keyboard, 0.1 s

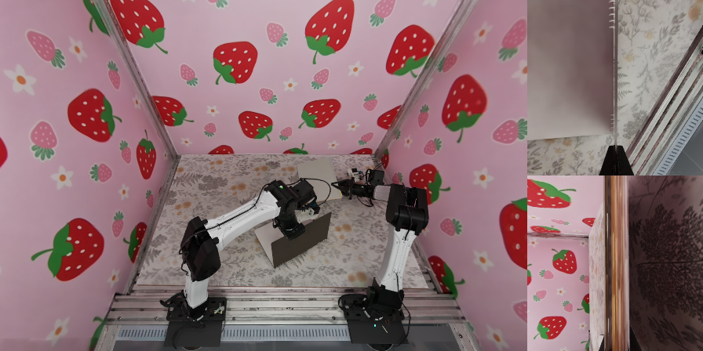R 338 836 621, -86 27 44, 29 96 -1, 9. L 97 713 312, 25 97 -8, 46 -19 -87, 3. Camera 887, -1 77 63, 100 1 0

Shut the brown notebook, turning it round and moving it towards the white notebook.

R> x9 L> a5 f3 w5 k2 q3 l1 x3
